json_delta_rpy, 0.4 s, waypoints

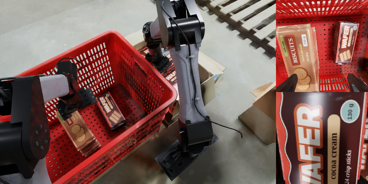R 374 -417 196, -6 -26 -96, -100 -2 6, 77. L 379 9 255, 18 -4 -98, -6 -100 2, 91. Camera -6 2 911, 40 -30 -87, -60 -80 0

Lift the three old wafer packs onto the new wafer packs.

{"right": {"position": {"x": 11.1, "y": -5.8, "z": 84.6}, "rotation": {"roll": -1.5, "pitch": -2.4, "yaw": 0.1}, "grip": 0.78}, "left": {"position": {"x": -2.6, "y": -39.1, "z": -6.9}, "rotation": {"roll": 1.6, "pitch": 2.4, "yaw": -0.3}, "grip": 1.00}}
